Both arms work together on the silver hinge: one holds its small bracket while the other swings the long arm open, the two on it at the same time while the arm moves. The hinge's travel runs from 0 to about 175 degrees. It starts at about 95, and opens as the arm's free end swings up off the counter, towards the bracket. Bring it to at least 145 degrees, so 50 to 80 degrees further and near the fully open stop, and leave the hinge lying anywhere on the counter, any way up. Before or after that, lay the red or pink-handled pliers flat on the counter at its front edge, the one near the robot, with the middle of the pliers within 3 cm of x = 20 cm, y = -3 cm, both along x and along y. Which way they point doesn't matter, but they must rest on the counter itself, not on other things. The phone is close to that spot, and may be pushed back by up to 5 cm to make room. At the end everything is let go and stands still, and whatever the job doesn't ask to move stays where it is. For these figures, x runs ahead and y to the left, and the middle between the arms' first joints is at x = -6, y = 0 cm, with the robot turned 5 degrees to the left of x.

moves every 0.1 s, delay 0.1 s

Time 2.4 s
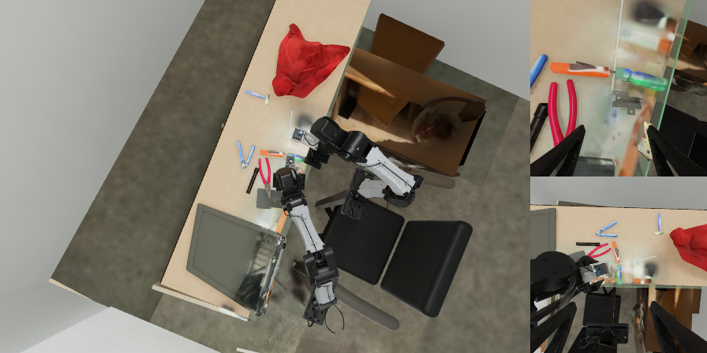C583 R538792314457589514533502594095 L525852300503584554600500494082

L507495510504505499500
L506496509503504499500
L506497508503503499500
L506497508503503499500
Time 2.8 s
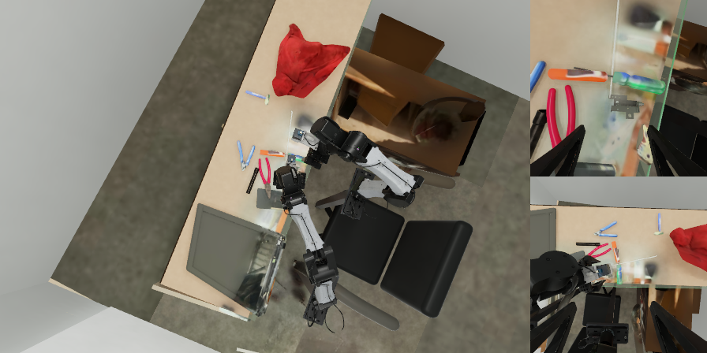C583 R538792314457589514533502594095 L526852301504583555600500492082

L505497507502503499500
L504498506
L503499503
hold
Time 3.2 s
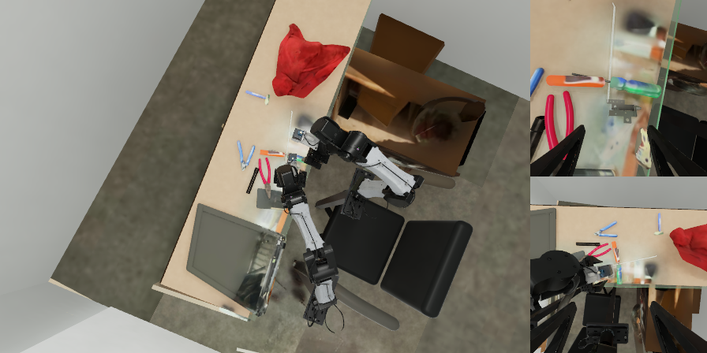C583 R538792314457589514533502594095 L527851303507582557599500489082

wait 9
L502507501
L505513503500501500500
L507520505
L508523505500502500500
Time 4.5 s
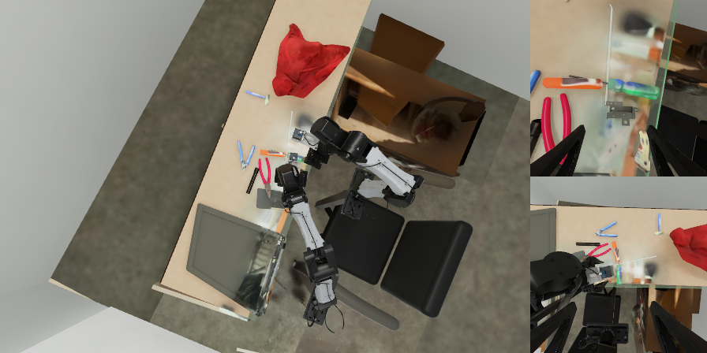C583 R538792314457589514533502594095 L528852304507582557599499488082

L506523503
L503515502
L501511502
L500509502
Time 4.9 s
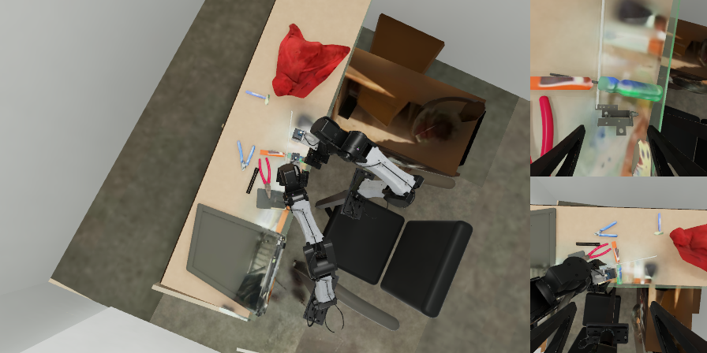C583 R538792314457589514533502594095 L530858305509582556599499486082

L500512501
L500512499
L500513498
L500512499
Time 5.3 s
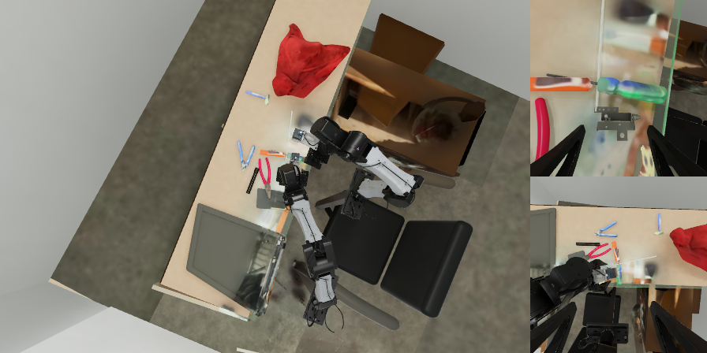C583 R538792314457589514533502594095 L530860306508582557599499486082

L500512499
L500511499
L500508499
L500505499
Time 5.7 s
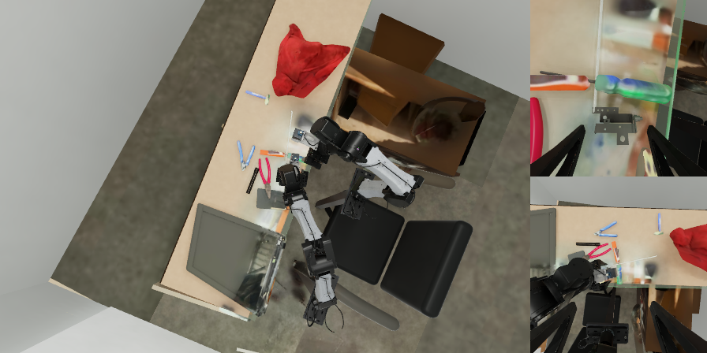C583 R538792314457589514533502594095 L530863306508582557599499486082

L500504499
L500504498
L500504498
L500504498
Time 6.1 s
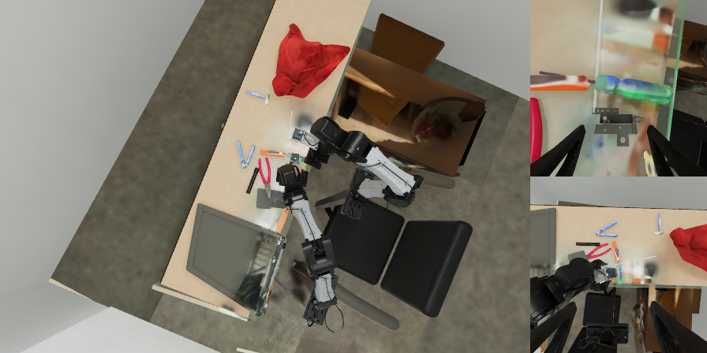C583 R538792314457589514534502594095 L530863306508582557599500486082

L500503499
hold
hold
hold
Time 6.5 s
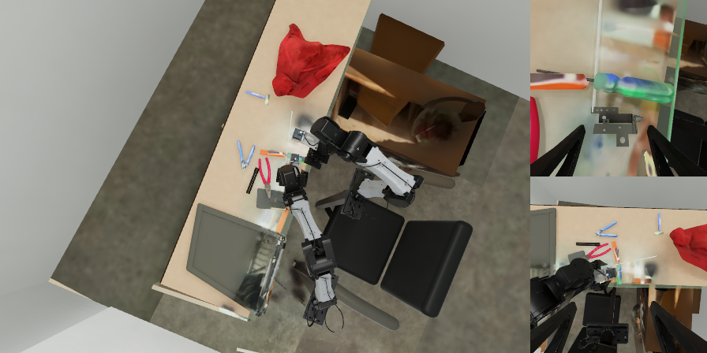C583 R538792314457589514534502594095 L530864305508582557599499486082

hold
hold
L501501501499500500486
L502502502499500500486
L501501502500500500460
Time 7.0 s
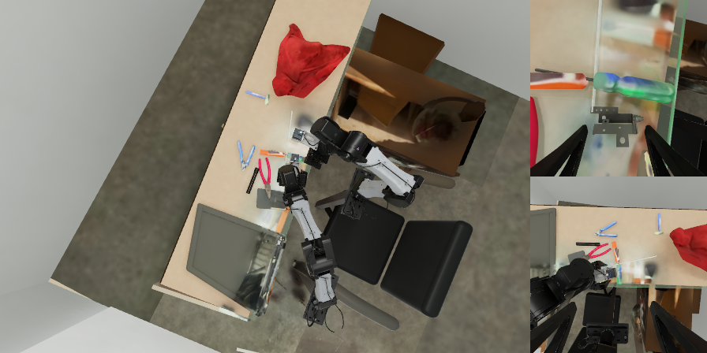C583 R538792314457589514534502594095 L530864305508582557599499486072

L501500502500500500460
L501500502500500500460
L501500502499500500460
L501500501499500500460
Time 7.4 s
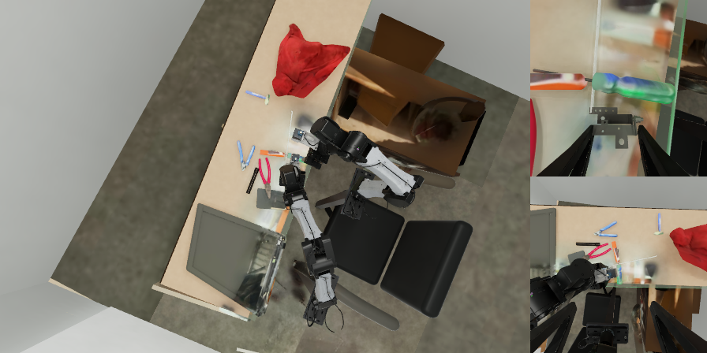C583 R538792314457589514534502594095 L530864306508582557599500486058

hold
hold
hold
hold
hold
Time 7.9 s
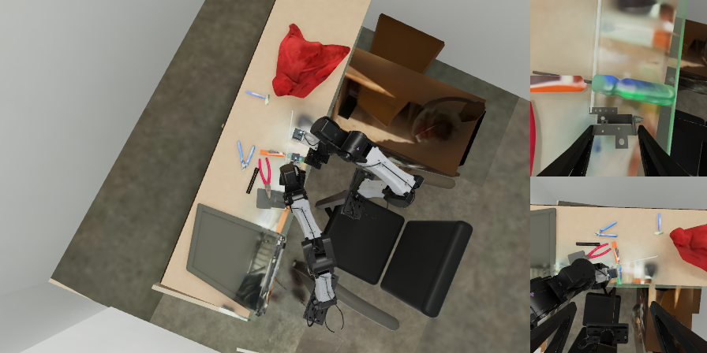C583 R538792314457589514534502594095 L531864306509582557599500486058

hold
L499496499497498494490
L499493498495497487490
R499505504501497501500 L500491497495495482490
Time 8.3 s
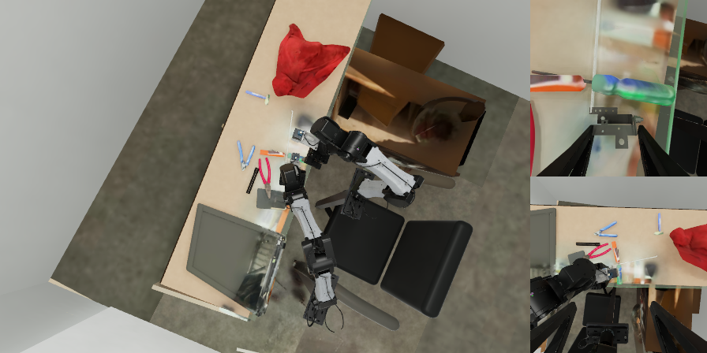C583 R538792314457589514534502594095 L531864306509582556599499486058

R497510508502494502500 L502490494495494479490
R493520517504486505490 L501491488496490478490
R488524523506479509490 L502491486497488478490
R484526527509473512487 L505491481499487482490
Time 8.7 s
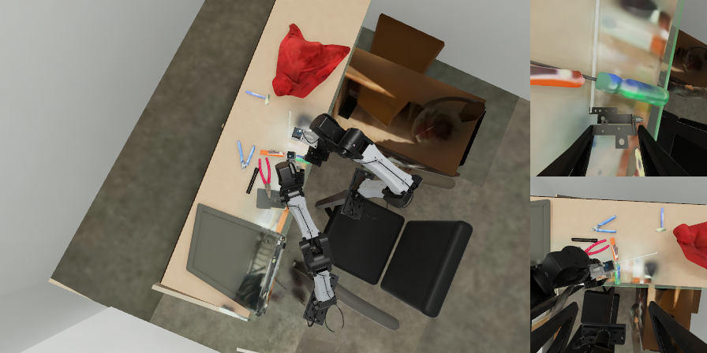C583 R540799318459590511530502595088 L532862305520583552598481493058

R479525528511468515492 L507491475499486486490
R475524529512465516488 L509492465498487490490
R474525530512464516492 L508492463499488492490
R473528530512464516488 L506491461500490495490
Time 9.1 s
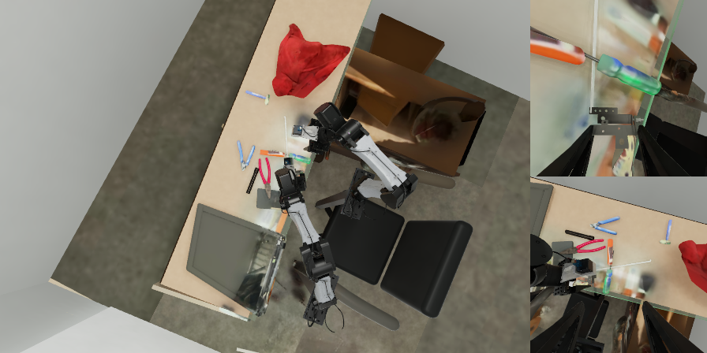C583 R538811327450587505507499600073 L534862298524581553595469505058

R475530529512464516492 L504491461500493497490
R476529528512464516488 L502490460500495500490
R477529529512465516492 L499489460500496502490
R478531524511465516491 L497487458499498507490
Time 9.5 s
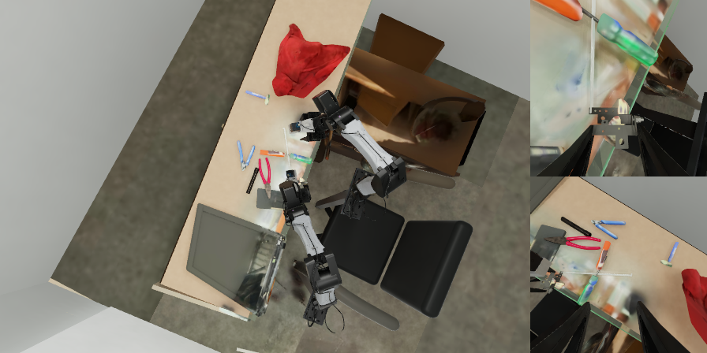C583 R534824338443582494478492597058 L538861286524582552593466511058

R478532520511466516494 L495485457499500511490
R477531513511468516495 L492483461499502514490
R476529509511469516500 L490482465499503515490
R477528503511471515500 L488483472499505515490
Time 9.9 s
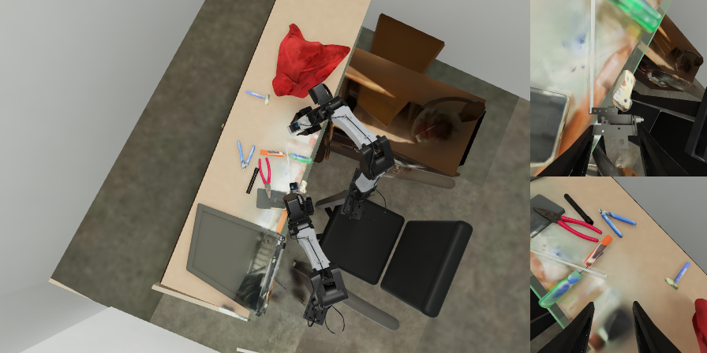C583 R530839344439577481452484586050 L539860272518586548596473512058

R477529500510473515500 L488486474499505514490
R480523498508478513500 L487488478499506513490
R481518496506481512500 L486489480499506512490
R485508495504487509500 L487489487500505509490
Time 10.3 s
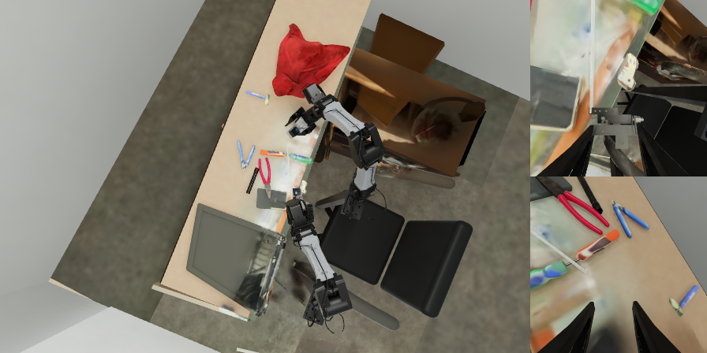C583 R526850345438574473436473572050 L537857265511589544598484507058

R488500496502491507500 L490490491501503506490
R491495496500494506500 L492491494502501504490
R492495496499496505500 L493490497503500504490
R493496495498497504500 L493490498504500504490
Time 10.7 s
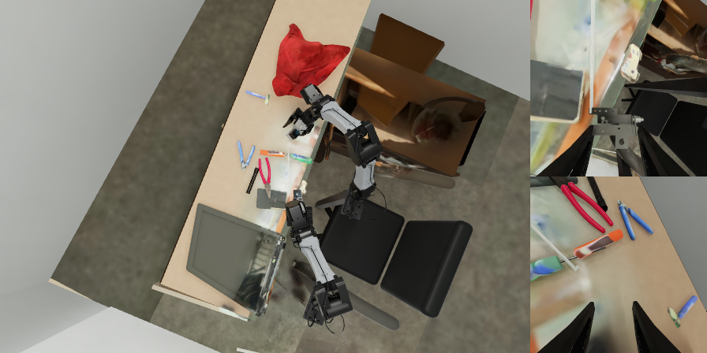C583 R524852345438573472432467566050 L536857263509591541599488505058

R493496495497497504500 L493489499504500503490
R494497496497498503500 L494491500504500502490
R496498497498499502500 L496495501503500502490
R499499497
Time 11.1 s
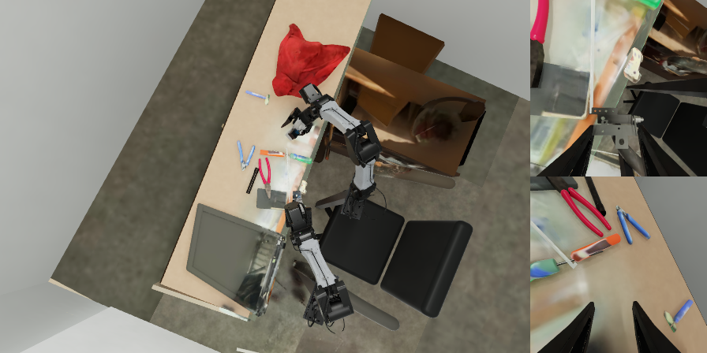C583 R522851345436570470432465565050 L535855262507590543599490504058

R500500498
L500499502
L500498503
R501501499 L500498502
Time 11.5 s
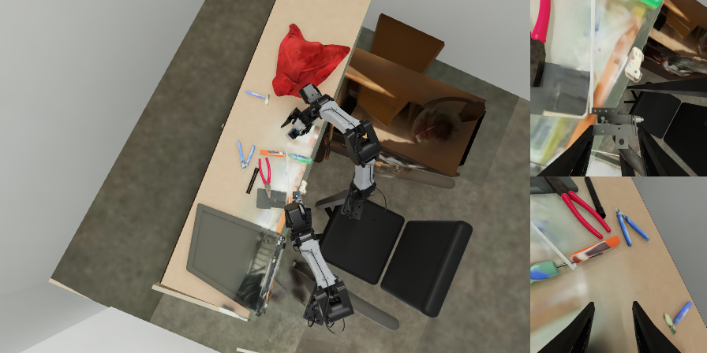C583 R522850345435569469432465564050 L534855262506590544600491504058

R501501499
hold
R501501499
R502501499
R502501499
hold
R502501499 L500492497
L500484495
L497473492499501501490
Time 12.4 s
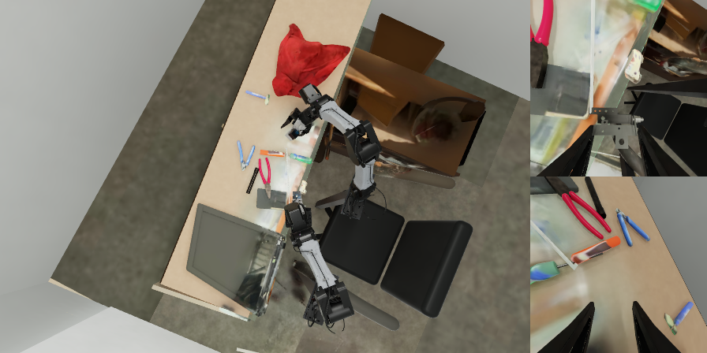C583 R522851344435570469432465565050 L534854263506589545600491504058

L493466489498503501490
R500495496500499503500 L477468493497508506490
R499490492501498506500 L466474496496513509490
R497480485502496512500 L454481498494519514490
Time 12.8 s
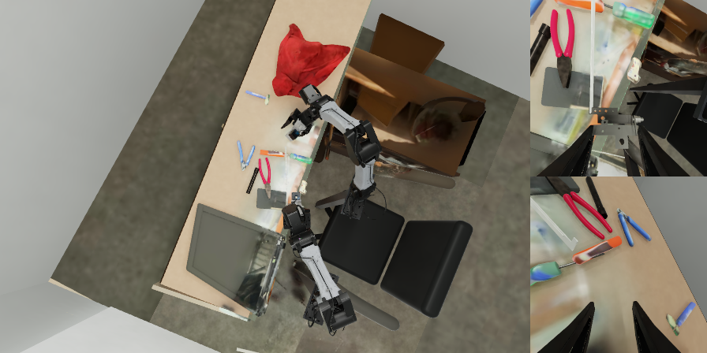C583 R522851344435570469432466565050 L531844262504589546600495502058

R494468481504494518500 L448487499492524516490
R491458480506493524500 L444491498490527518490
R489456479507493526500 L443492498489529519490
R488459477507492527500 L443490498490530520490
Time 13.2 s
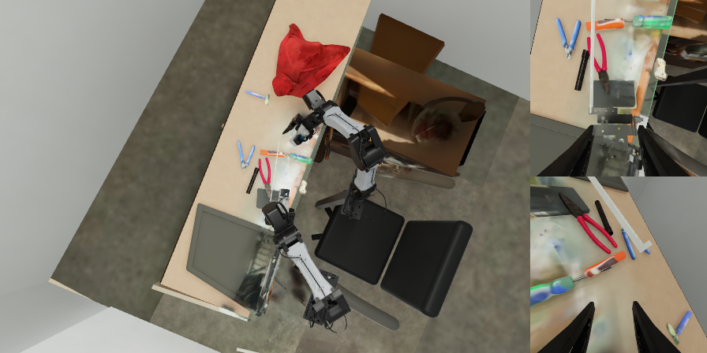C583 R523846336429561465434459563050 L511834264495589545597515483058

R487460476507492526500 L444490499490530520490
R482466475507492525500 L449493499490528517490
R478472475506493524500 L455496499490525515490
R474480476505494522500 L469501498491521510490
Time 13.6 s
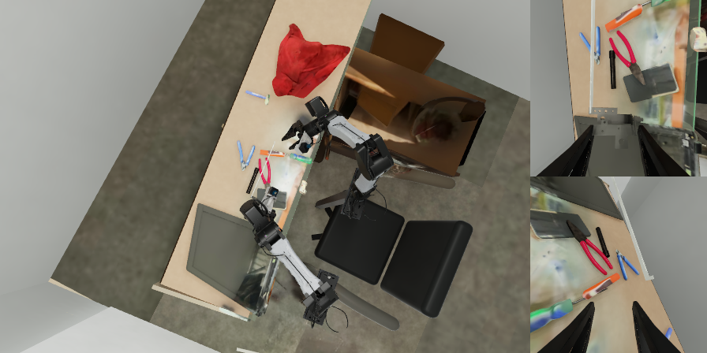C583 R521839328421549462439446558050 L493827266486589544586532461058

R472485479505496520500 L479505497492516507490
R473486485505498517500 L491509497493511502490
R475484490506499516500 L497511497494506500490
R480480499506500514500 L500512498495503498490
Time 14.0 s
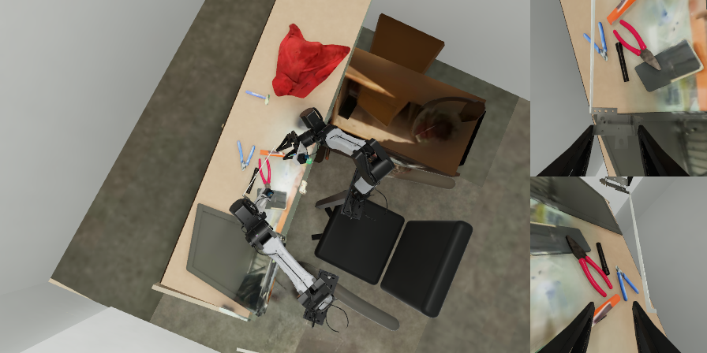C583 R514840317417537457444437554050 L483824266482589542573541445058

R486480505505500511500 L500511498496502497490
R491481507504500508500 L500511499497501497490
R493483506504500507500 L502513498497501496490
R494485505504500506500 L503513497496501496490
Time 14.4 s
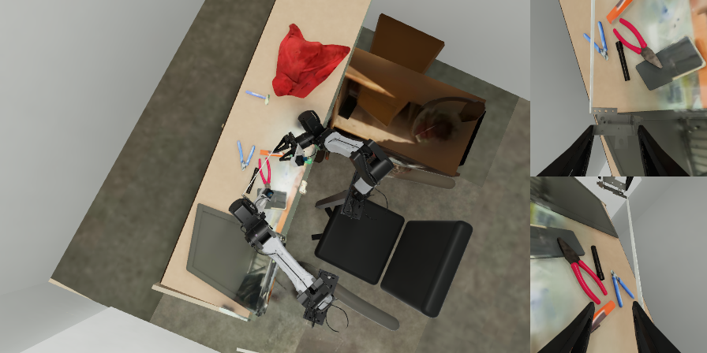C583 R512839316415533458448433553049 L482824266482589542572541444058

R494485506504500506500 L504510497497501496490
R495486506505500506500 L506507498497501497490
R495488505504500505500 L506505497498501497490
R496490505504500504500 L506504497498502497490
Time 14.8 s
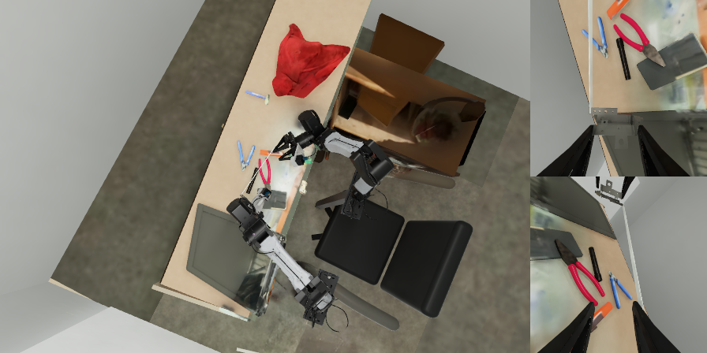C583 R511837316415531458449432553049 L481826266482589541573540445058

R497493504503500503500 L507504497498502498490
R498496504503501502500 L507505497498502498490
R498496504 L507505497498502498490
R498497503 L507505497498503498490
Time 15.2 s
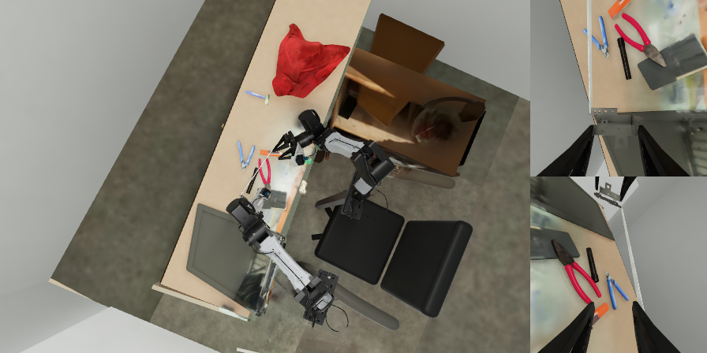C583 R511836316414529458451430552049 L481826266482589541574540446058

R499498503 L507505497498503498490
R499499503 L507505497498503498490
R499500502 L507505497498503498490
R499500502 L507505497498503498490
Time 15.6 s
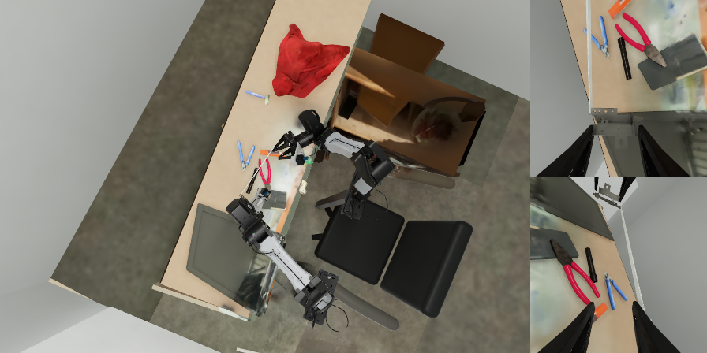C583 R510835317414529458451429551049 L481826266482589541574540446058

R499500502 L507504497498503498490
L505502498498502499490
L505502499499502499490
L505501499
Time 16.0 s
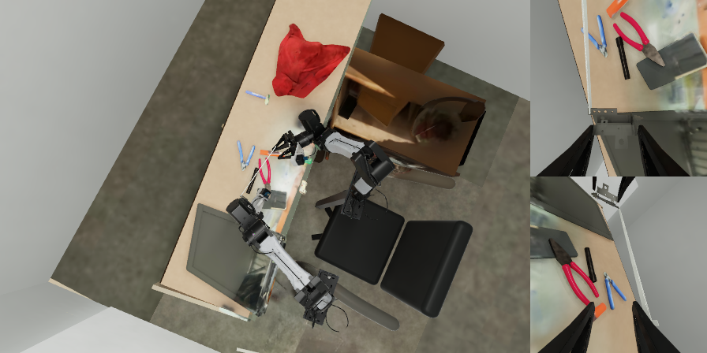C583 R510835317414529459452429551049 L481827266482590541574539446058

L505502499
L505501499
L504501499
L504501499
L504500499
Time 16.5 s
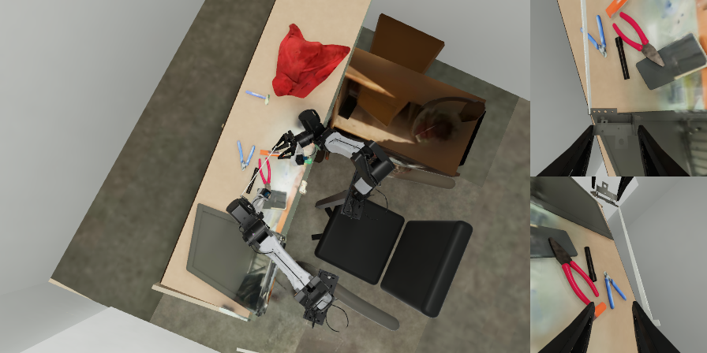C583 R510835317414529459452429551049 L481827266483590541574539445058

L504500499
L503500499
L503500499
L503500499
L503500499
L503500499
L503500499
L503500499
L503500499
L503500499
L503500499
L502500499
L502500500
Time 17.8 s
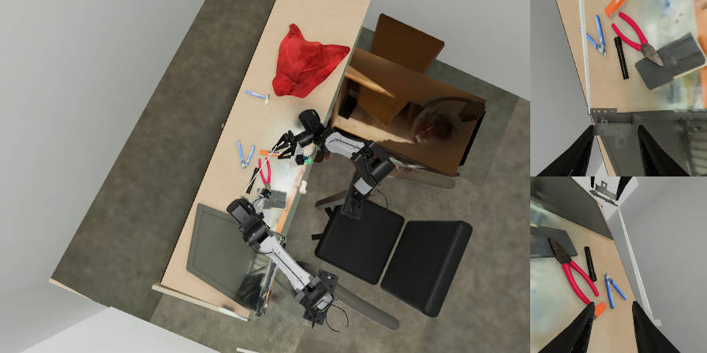C583 R510835317414530459452429551049 L481827265483590541574539445058

L502501500
L502501500
R501503505 L502501500
R502506510
R497499513505502498500
R492493515509504496500
R487486513513505495500
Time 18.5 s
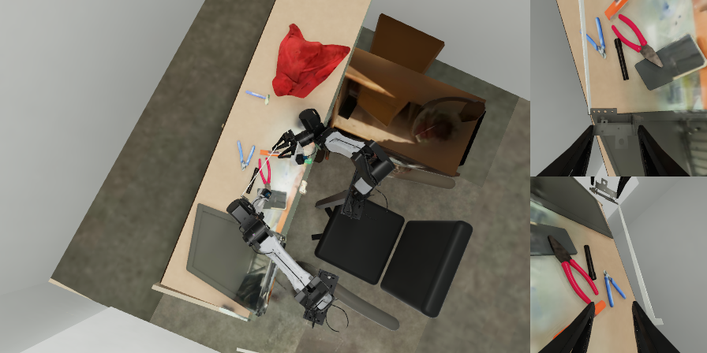C583 R510835318413530460452428550049 L482827266483590541574539445058

R488483506515506494500 L494497502501495500490
R498497486508504491500 L469484512509486507490
R504512477501503488500 L460481517512483509490
R508521476497502488500 L461482518512483509490
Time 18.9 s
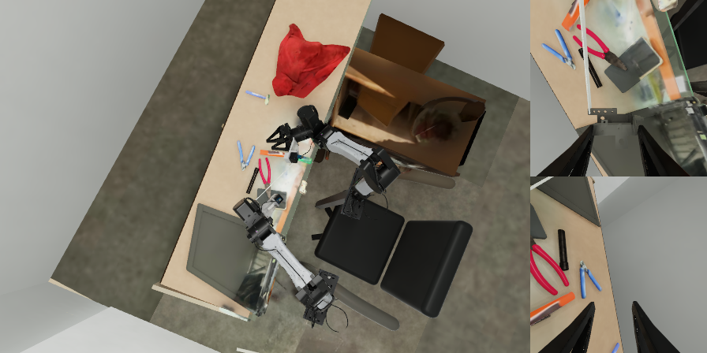C583 R504822323409534475459416536049 L493831261498595531566525429058

R511527477494502487500 L466485518511484509490
R512530478492501487500 L473490518510486507490
R511528479492501488500 L480494516508489505490
R511527479492500488500 L484495514507491504490
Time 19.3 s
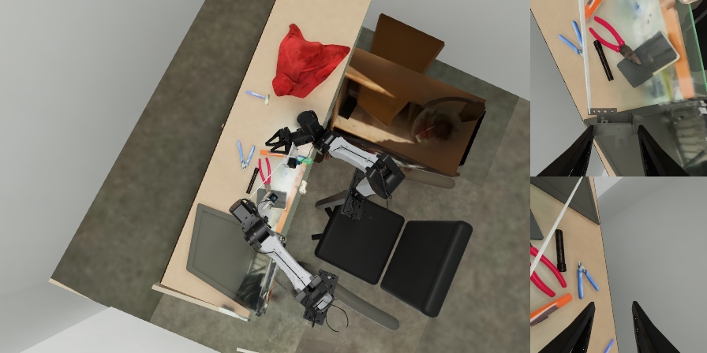C583 R503820320409536479459415533049 L487828262491593534569531434058

R511527478492500488500 L488496512506493503490
R511527479492500488500 L491496509505495502490
R512529481492499488500 L495496506504497501490
R512531484491499488500 L498498504
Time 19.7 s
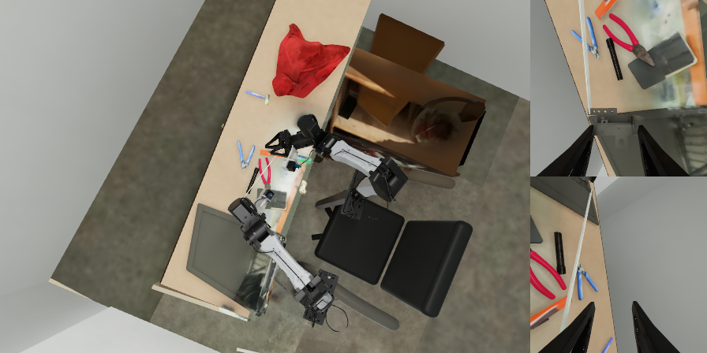C583 R503818318409537482459415532049 L484828265486591538573536441058

R512532486491499488500
R512533486491498489500
R512532485491498489500
R512531485491497489500 L502501499
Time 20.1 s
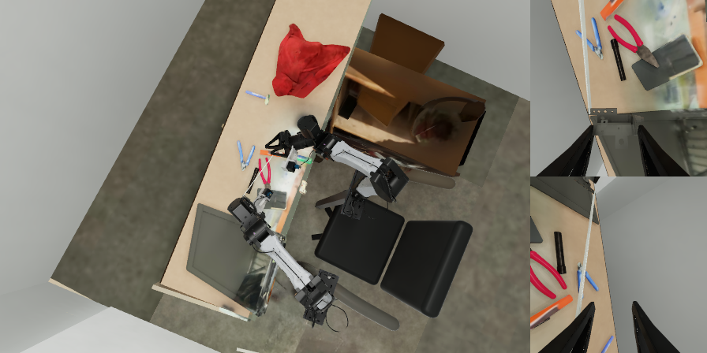C583 R503819318409538482458415533049 L483827266485591539573537443058

R510527486492497490500 L502501499
R507519490494498493500
R505514492496498495500
R503510495497498497500
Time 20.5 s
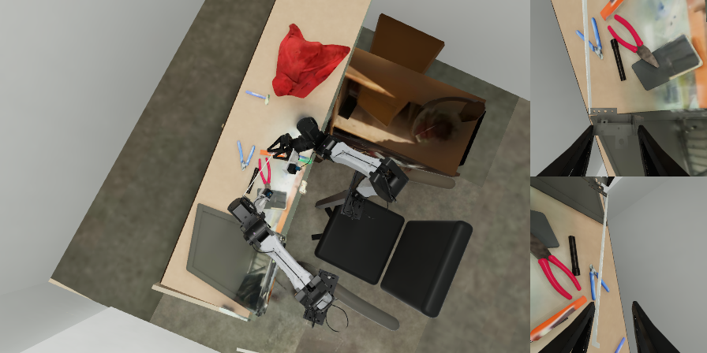C583 R506824315412543480452420537049 L483827266485591539573537443058

R501505498 L502501499
R500503499
hold
hold
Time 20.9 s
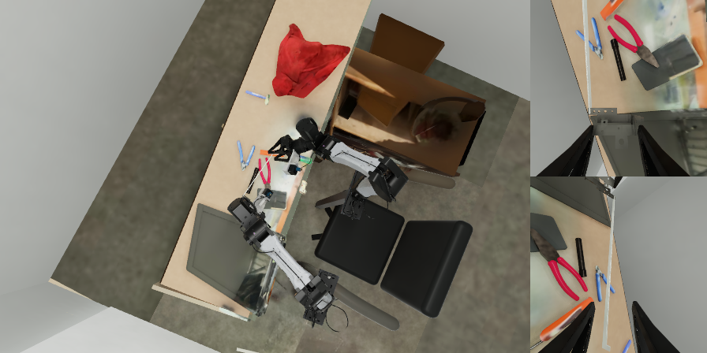C583 R506826314413545477450422538049 L483827266485591539573537443058

hold
R499499501
R499499502
R499499502
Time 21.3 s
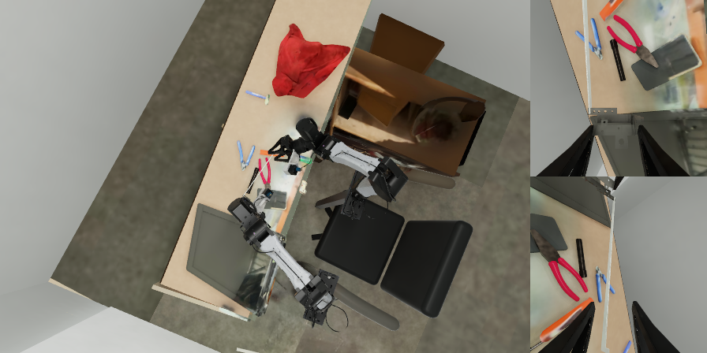C583 R506826313414545477450422538049 L483827266485591539573537443058

R499498502
R499498502
R499498502
R499502502499500501493
R499506502496500502493
R499510501494499502489
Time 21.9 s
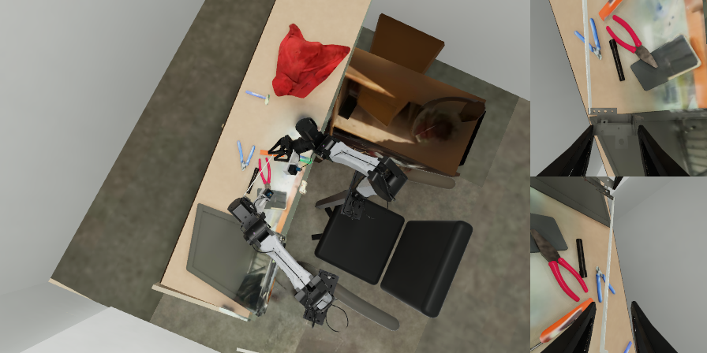C583 R506827313414544476450422538044 L483828266485591539573537443058

R500512500492499501492
R500507499494500501462
R500502499496500501465
R500499499498501501486
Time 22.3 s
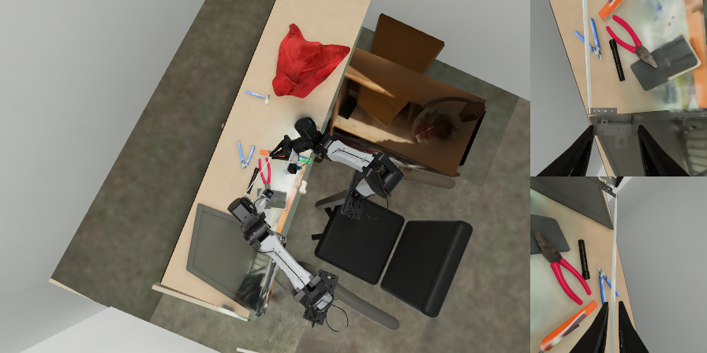C583 R506830314414542473450424541011 L483828266485591539573537443058

R500498499498500501495
R500498499498500501495
R500498500498500501495
hold
R500498499
R502491498502502498495
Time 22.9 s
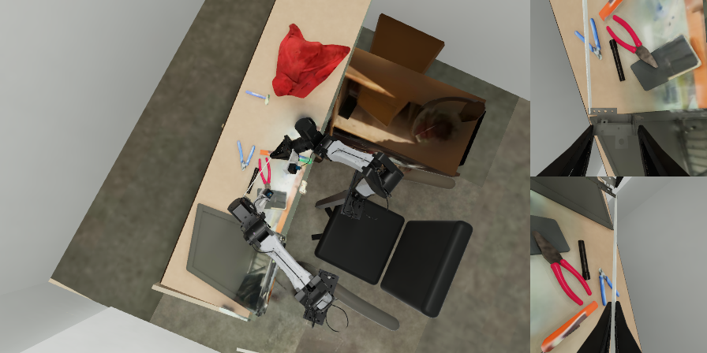C583 R506830314413542473450424542007 L483828266485591540573537443058

R505484497505503496495
R510470494511507491495
R513458492517510487495
R513448487522512483495
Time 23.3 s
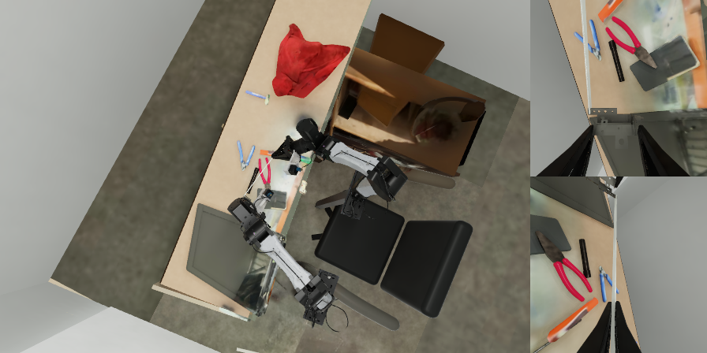C583 R507829313414545476449424541007 L484828266486591540573537442058

R513446483524513481495
R513448479524514479495 L500503500
R514450478524516479495 L503504502
R512452475524516479495 L504504503
